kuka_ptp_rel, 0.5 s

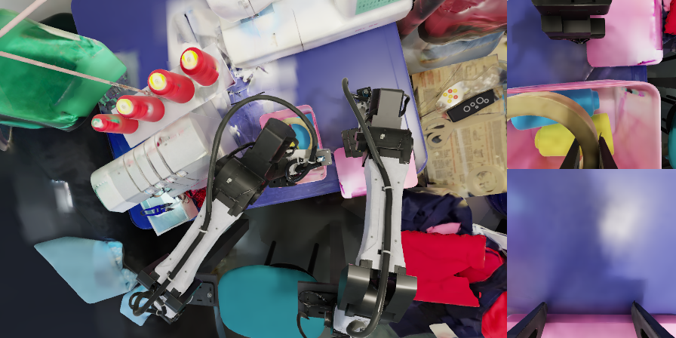R joints -8 131 102 -59 0 -19, 442 -289 13, 4 1 -100, 20 -98 0, 79. L joints -37 138 133 -69 16 43, 400 -124 105, 5 -37 -93, -99 -14 1, 16. Camera 449 -199 839, -10 24 -97, -3 -97 -24

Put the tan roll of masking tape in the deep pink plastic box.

R: PTP_REL {A1 -0.31, A2 -1.42, A3 -2.41, A4 1.01, A5 -0.01, A6 -0.29}
R: GRIP(79.7)
L: PTP_REL {A1 -0.02, A2 0.12, A3 -0.69, A4 0.86, A5 0.11, A6 0.00}
L: GRIP(0.0)
